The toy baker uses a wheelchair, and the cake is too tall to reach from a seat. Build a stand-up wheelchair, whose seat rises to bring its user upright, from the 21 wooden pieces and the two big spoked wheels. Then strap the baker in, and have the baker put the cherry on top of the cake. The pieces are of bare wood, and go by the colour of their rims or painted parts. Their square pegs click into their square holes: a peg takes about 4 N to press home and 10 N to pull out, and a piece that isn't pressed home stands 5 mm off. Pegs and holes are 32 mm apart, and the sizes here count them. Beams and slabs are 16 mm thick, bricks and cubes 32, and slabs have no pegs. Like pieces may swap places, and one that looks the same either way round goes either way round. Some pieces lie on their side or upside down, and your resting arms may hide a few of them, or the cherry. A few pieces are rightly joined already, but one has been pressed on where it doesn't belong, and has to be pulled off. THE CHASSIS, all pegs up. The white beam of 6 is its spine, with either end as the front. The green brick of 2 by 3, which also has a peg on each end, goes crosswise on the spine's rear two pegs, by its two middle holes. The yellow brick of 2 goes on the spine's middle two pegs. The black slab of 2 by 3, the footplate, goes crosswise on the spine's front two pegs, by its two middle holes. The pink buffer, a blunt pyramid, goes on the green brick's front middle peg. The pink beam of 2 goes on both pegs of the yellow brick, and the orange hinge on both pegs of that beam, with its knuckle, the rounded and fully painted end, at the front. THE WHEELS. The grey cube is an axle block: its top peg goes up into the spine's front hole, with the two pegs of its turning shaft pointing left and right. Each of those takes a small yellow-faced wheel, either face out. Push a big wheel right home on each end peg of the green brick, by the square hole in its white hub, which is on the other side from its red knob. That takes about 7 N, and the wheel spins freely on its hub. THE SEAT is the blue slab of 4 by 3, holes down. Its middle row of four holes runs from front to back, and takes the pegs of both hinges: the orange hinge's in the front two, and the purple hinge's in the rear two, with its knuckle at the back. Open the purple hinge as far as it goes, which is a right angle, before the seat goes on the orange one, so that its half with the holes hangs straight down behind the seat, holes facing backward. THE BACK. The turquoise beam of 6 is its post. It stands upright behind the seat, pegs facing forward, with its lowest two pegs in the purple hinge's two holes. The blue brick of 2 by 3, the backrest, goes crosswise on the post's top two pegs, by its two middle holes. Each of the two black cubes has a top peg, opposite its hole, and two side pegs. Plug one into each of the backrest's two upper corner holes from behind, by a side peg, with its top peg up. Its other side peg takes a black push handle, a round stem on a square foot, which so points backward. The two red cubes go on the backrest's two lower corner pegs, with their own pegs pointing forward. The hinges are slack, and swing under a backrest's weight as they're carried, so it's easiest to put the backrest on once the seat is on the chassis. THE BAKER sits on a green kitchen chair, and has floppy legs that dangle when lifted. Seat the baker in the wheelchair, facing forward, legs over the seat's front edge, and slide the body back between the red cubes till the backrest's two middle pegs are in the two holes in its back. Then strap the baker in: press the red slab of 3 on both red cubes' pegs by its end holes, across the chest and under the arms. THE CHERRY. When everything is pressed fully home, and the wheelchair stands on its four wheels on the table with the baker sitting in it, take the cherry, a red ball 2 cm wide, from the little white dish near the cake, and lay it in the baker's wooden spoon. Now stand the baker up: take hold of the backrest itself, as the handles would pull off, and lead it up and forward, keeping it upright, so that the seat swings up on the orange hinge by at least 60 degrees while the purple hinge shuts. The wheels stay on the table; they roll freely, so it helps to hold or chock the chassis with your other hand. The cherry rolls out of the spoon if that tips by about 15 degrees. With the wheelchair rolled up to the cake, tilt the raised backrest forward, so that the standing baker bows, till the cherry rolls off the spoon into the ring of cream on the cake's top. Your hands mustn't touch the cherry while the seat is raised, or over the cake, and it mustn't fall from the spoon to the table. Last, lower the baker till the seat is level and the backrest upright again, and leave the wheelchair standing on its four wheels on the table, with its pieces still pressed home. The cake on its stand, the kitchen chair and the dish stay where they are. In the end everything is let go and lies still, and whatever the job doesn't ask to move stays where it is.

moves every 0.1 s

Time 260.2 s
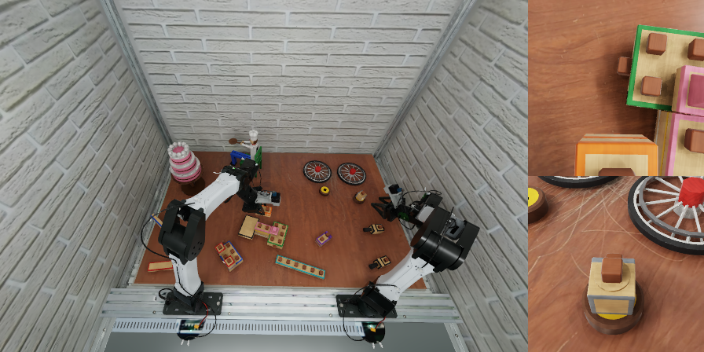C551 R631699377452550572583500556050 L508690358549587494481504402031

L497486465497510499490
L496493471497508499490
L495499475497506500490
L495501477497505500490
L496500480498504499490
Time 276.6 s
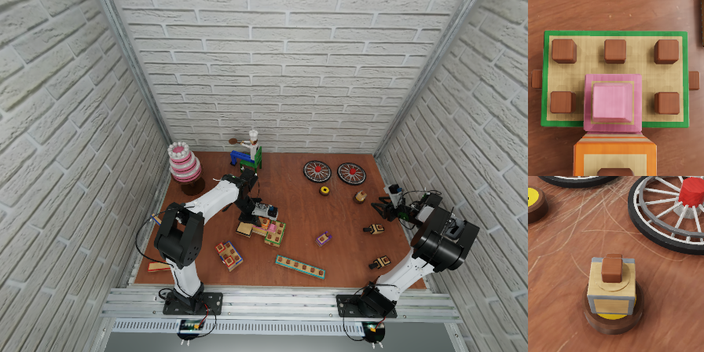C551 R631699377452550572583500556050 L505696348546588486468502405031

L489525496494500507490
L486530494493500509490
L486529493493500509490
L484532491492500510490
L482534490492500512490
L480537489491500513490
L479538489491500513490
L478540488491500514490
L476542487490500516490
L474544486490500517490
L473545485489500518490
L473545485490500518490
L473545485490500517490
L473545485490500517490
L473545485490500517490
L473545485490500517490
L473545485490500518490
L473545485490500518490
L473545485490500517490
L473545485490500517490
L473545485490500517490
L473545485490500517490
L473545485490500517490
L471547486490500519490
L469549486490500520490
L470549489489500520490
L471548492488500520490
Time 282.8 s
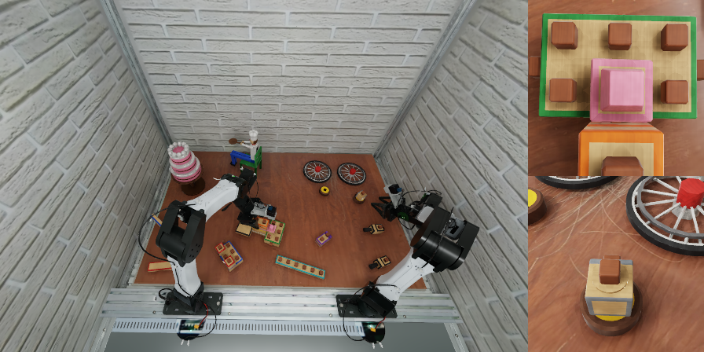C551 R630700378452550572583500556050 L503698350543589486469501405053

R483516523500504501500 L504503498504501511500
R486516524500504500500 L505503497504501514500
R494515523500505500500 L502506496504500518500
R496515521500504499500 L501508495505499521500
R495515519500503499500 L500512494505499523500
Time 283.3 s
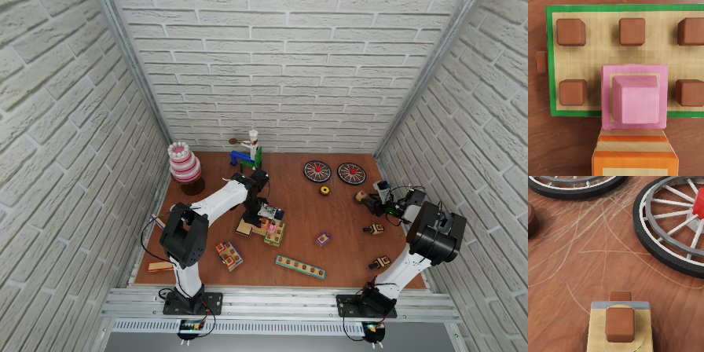C551 R623705386452549573584501555050 L505697350526597497467506406053

R497511513 L497514494501499518500
R500508511500503499500 L496516496501498519500
R501506510500503499500 L495518496501498522500
R501506508 L498520494500499518500
R500506506 L498522493498500512500
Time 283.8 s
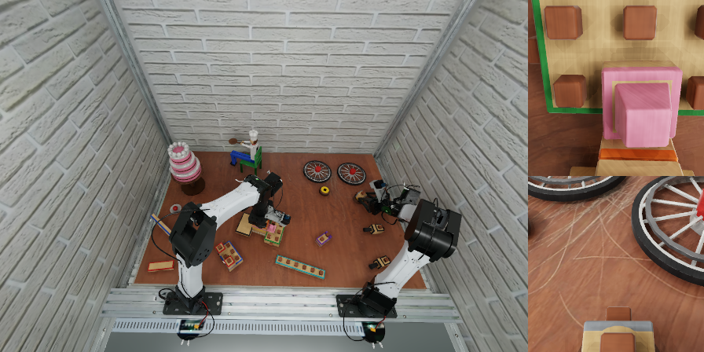C551 R622707388453549573584501554050 L506698351507600504466506406053

R502504505 L495522493497499507500
R502503504 L496523494496499505500
R502504504 L498526493495500504500
R502504504 L499525493495500503500
R502504504 L500524493495500502500
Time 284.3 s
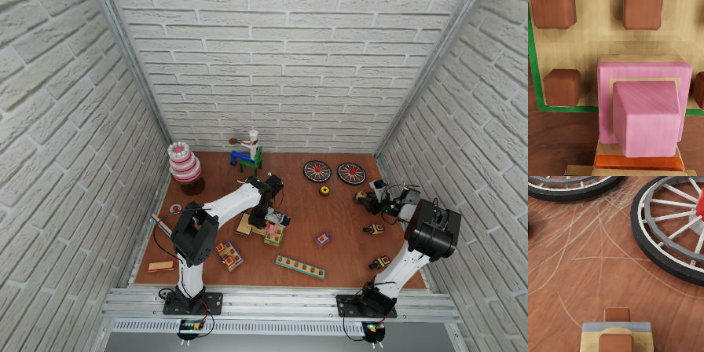C551 R622707388453549573585501553050 L504700351503600505467506406053

R501504504 L500523493495500502500
R502504504 L500522493495500502500
R501503503 L500521493495500502500
R501502503 L500520492495500502500
R501502503 L500520492495500502500
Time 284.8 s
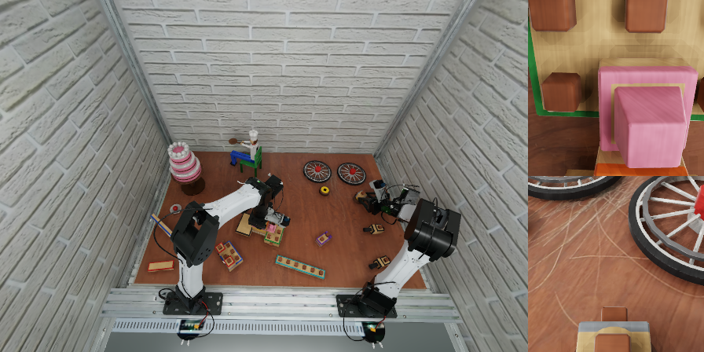C551 R622707389453550573585501553050 L504701351503600506467506406053

R501502503 L500519492495500503500
R501502503 L500519492495500503500
R501502503 L500519492495501502500
R500501502 L500519492495501502500
R501500502 L500519492495501502500
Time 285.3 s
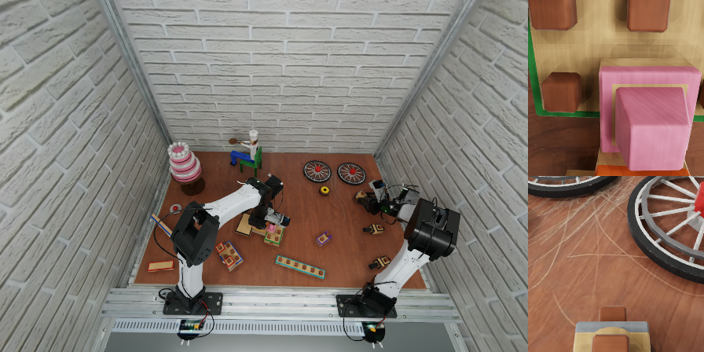C551 R622708389454550573585501553050 L504701351503600506468507406053

L500518492495501502500
L500518491494501502500
L500518491494501502500
L500518491495501502500
L500518491495501502500
L500518491494501502500
L500518492495501502500
L500517492495501502500
L500517492495501502500
L500518492495501502500
L500518492495501502500
L500517492495501502500
L500517492495501502500
L500518492495501502500
L500517492495501502500
L500518492495501502500
L500518492495501502500
L500517492495501502500
L500517492495501502500
L500518492494501502500
L500517492495501502500
L500517492495501502500
L500517492495501502500
L500517492495501502500
L500517492495501502500
L500516492495501502500
L501511494496501501500
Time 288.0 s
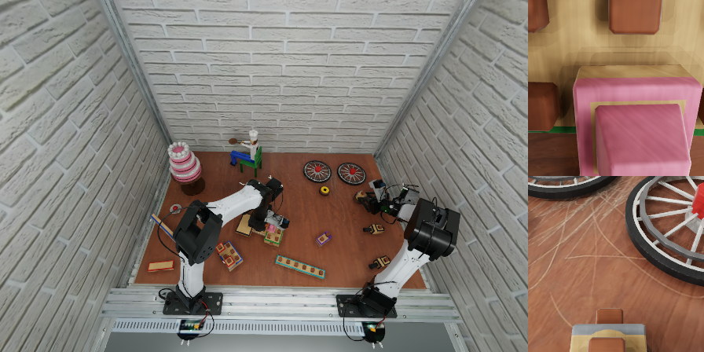C551 R622708389454550573585501553050 L504705350500600503467503405053

L503505496
L504501497
L504501497
L504501497
R499500500500500500460 L504501497499501499460
R500500500500500500460 L504501497499501499460
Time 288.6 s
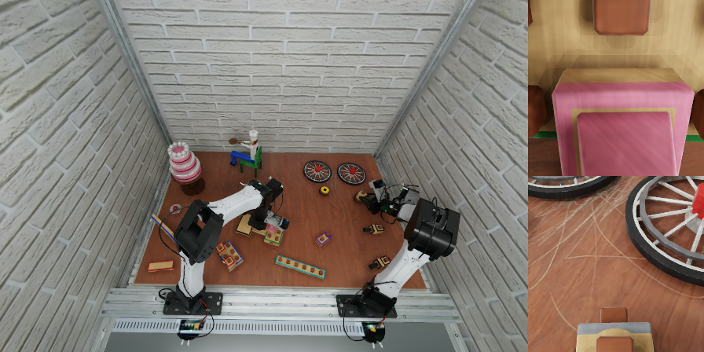C551 R622708389454550573585501553031 L503706350499600502467502405033

R500500500500500500469 L504501497499501499466
R499500500500500500470 L504501498499501499470
R499499500500500500470 L504501498499500499470
L504501498499501499470
L504488498
L504475498499501498490
L507460496499501493490
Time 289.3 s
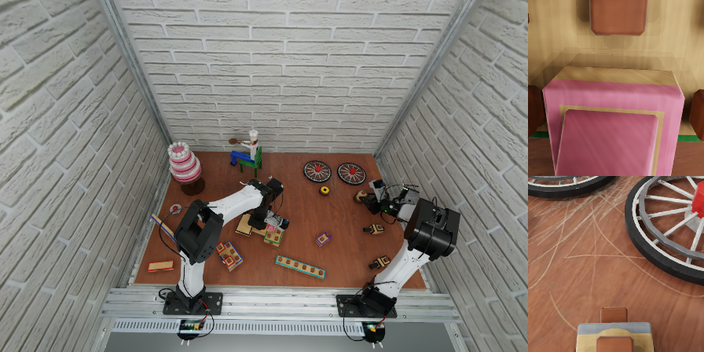C551 R623708389454550573585501552031 L503704349499600501467501405031

L509449495500502486490
L509452493500502485490
R499488500 L509447490501504480490
R498476500 L511443490503505475490
R485469498499496502490 L512443490504506472490
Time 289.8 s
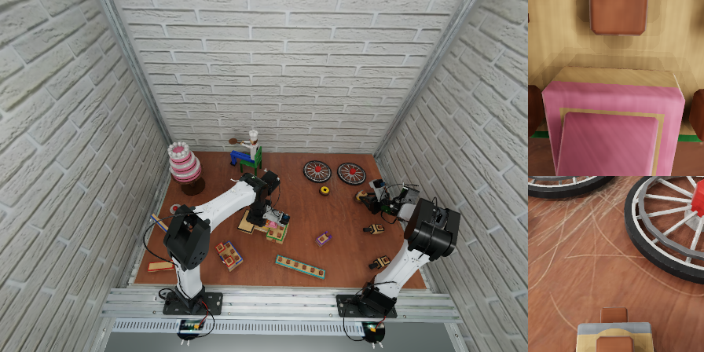C551 R622707389454551573585502552031 L505691347514599500465505406031

R471463496498492504490 L512445488504507472490
R466467496498490505490 L512455488503507476490
R459476491496488507490 L513460489503507477490
R455484487495487509490 L513462490503507476490
R451486485494485511490 L513460490505507475490
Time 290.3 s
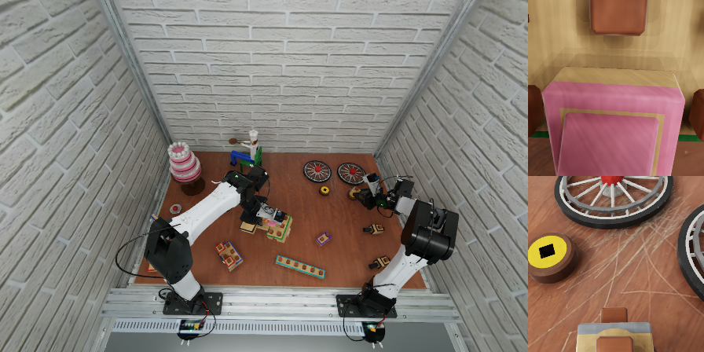C551 R610700389444553564579510560031 L506681343535594500463513408031

R449482484495484511490 L514460492506507474490
R450479483496484511490 L516462493506508473490
R452478481496485511490 L516465494506508473490
R452477479496485511490 L516466494506508472490
R452475478496485511490 L516465494507508472490
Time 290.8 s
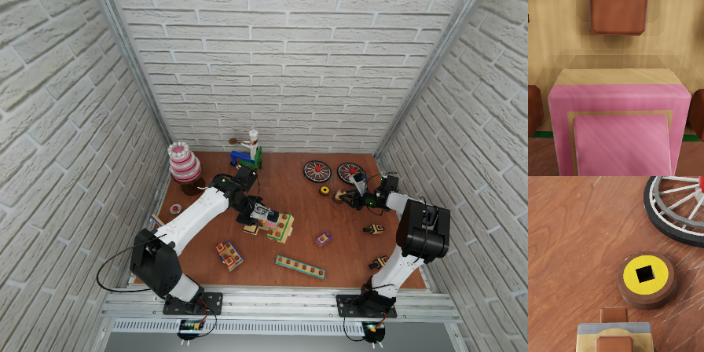C551 R594699384430552550567523570031 L506676340551586499463521410031

R453474477496485512490 L516462494508508471490
R454473475495485512490 L515460494509509471490
R455472473495485512490 L514459493509509470490
R457472473494486512490 L513458493510509471490
R458471471494486513490 L514456493510509470490
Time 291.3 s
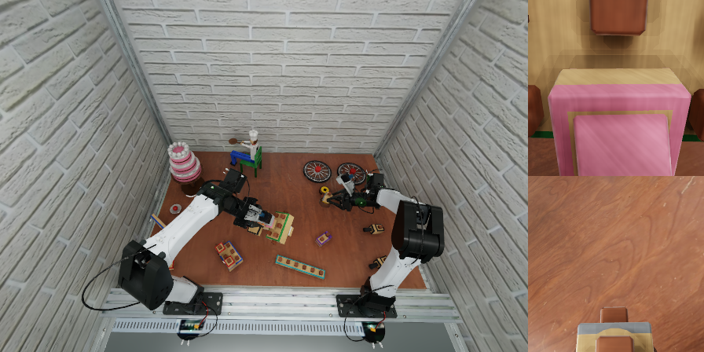C551 R575695377417547531551538578031 L507672337570571498465532412031

R459470469493486513490 L514453493510509470490
R460470468493486513490 L514452494510508470490
R461468466493486513490 L512450493510508470490
R462467465492487513490 L511448492509508470490
R463466465492487513490 L509447491509509470490
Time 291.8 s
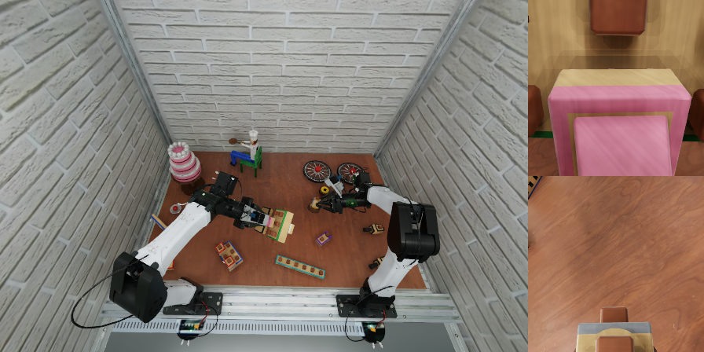C551 R560690367410541512533550580031 L509665336584553499471544415031

R465465464491488513490 L507447489509510471490
R466464463490488513490 L504448486509510471490
R468464463490488513490 L502448484509511472490
R470463462489488512490 L501451483510511474490
R471462461488489512490 L500453483510511477490
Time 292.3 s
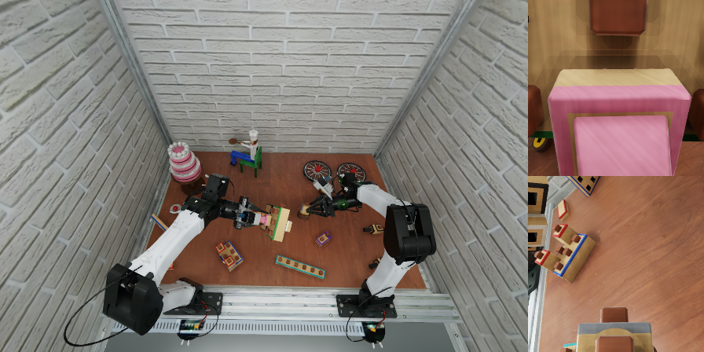C551 R548683357406534495518561577031 L509657334594535496478551417031

R473463460488490512490 L499457483510511479490
R474462461488490512490 L499462486509510483490
R477464464488492511490 L500467488508508487490
R480467469488493510490 L500471490507507489490
R484469474489495509490 L500474491507506491490
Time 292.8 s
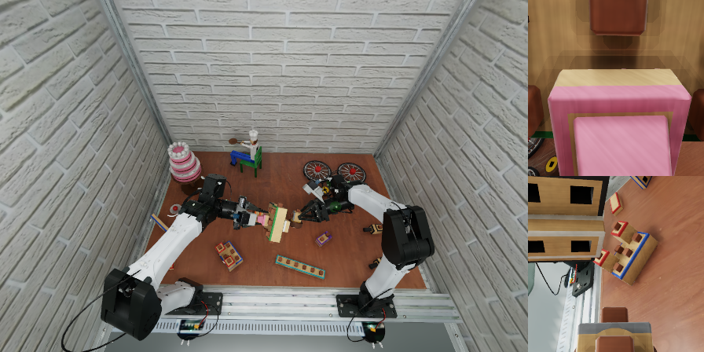C551 R537676345406525477502571570031 L509653332597525493480556420031

R490473481491497508490 L500475491507506491490
R490475486493499507490 L499476491506506492490
R490477490494499506490 L499476491506506492490
R489478491496499506490 L499476491506505492490
R490482492496499506490 L499476491506505492490
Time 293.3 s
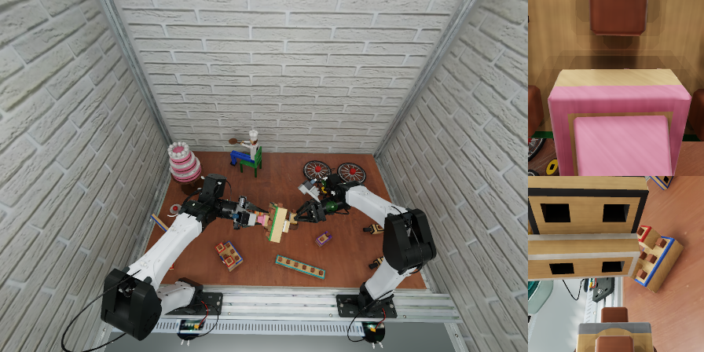C551 R533672342406522474499575567031 L509652332597524493480556420031

R491484493496500506490 L499477492506505492490
R492484492497500506490 L499477492507505492490
R492484492497499506490 L499476492507505492490
R493484493498499506490 L499477492507505492490
R496486493498498505490 L499477492507505492490
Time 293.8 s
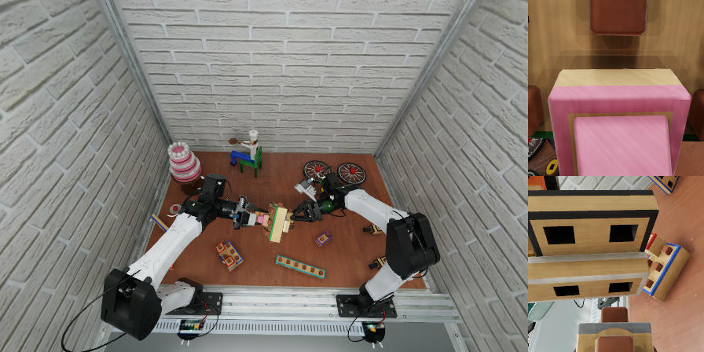C551 R529671342406521474499576565031 L509652332597524493480556420031

R499488492498498505490 L499477491507505492490
R500488493498498505490 L499477491506505492490
R500488493498498505490 L499477491506505492490
R500488493498498505490 L499476491506505492490
R500488493498499505490 L499476491507505492490
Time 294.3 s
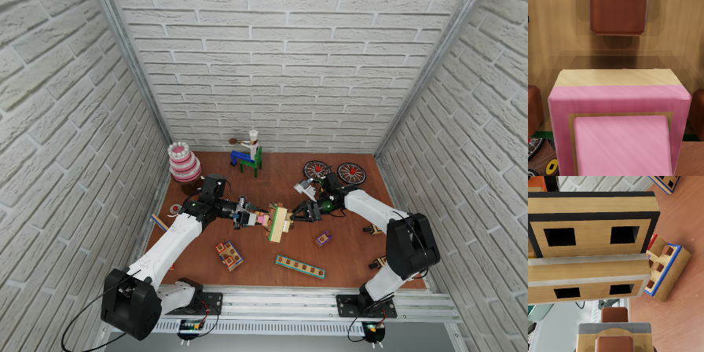C551 R529670341406520474499577564031 L509652332597524493480556419031

R500488493498499505490 L499476491507505492490
R501489493499499504490 L499476491507505492490
R501491493500498504490 L499477492507505492490
R501492493500498503490 L499477492507505492490
R501493493500498503490 L499477492507505492490
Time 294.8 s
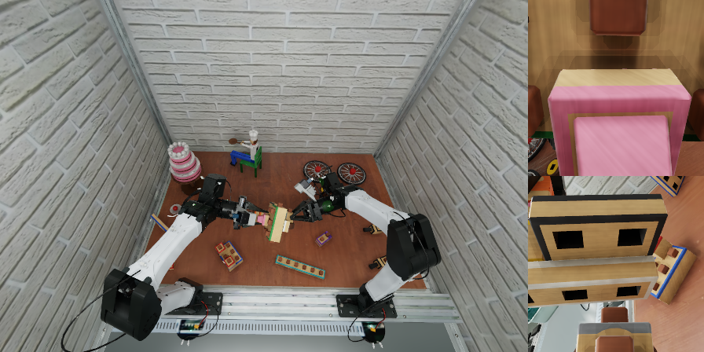C551 R529669341406519473498577563031 L509652332597524493480556420031

R501492494500499503490 L499477491506505492490
R500492495500499504490 L499477491506505492490
R500492495500499504490 L499480492506505493490
R500492495500499504490 L499483493504505494490
R501493494500499503490 L499485494504504495490
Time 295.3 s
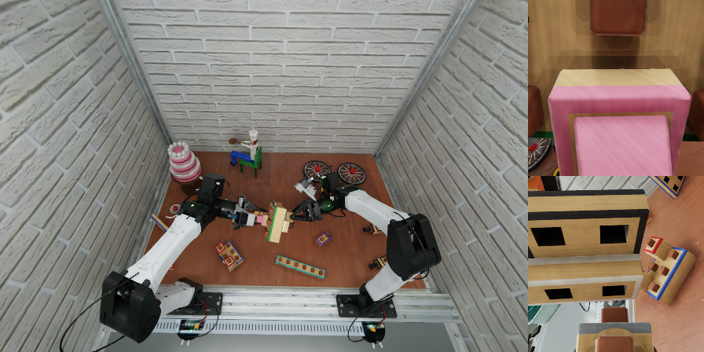C551 R529669342405519474498577563031 L509650331597522492481558421031

R501493493500499503490 L499485494504504495490
R501494493500498503490 L500485494504504495490
R501494493500498503490 L500486494504504495490
R501494493500498503490 L500486494504504495490
R501493494500499503490 L500485494504504495490
